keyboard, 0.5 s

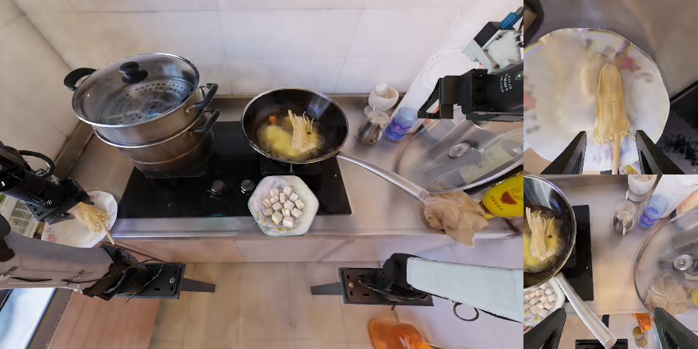R 357 252 295, 1 87 48, 100 1 -5, 92. L -522 505 207, -9 99 8, 63 0 77, 52. Camera 569, -1 85 53, 100 1 0

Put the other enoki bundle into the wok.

L> d3 f18 s5 e1
